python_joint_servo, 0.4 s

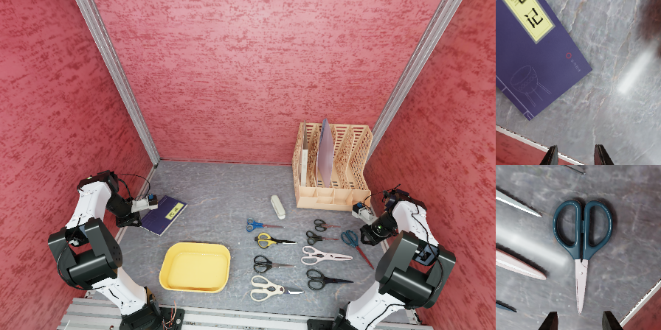R joints -29 102 79 -67 -4 -57, 288 -450 93, 3 7 -100, 47 -88 -5, 33. L joints 30 99 84 -75 10 89, 285 435 129, 7 -15 -99, -86 -51 1, 29. Camera -86 -17 862, 69 5 -72, 7 -100 0
right.servo_j([-0.507, 1.785, 1.378, -1.175, -0.076, -0.988])
right.gripper.move(0.033)
left.servo_j([0.518, 1.729, 1.468, -1.317, 0.171, 1.559])
left.gripper.move(0.029)

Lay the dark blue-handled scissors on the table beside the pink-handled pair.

right.servo_j([-0.510, 1.721, 1.460, -1.282, -0.070, -0.982])
right.gripper.move(0.034)
left.gripper.move(0.030)
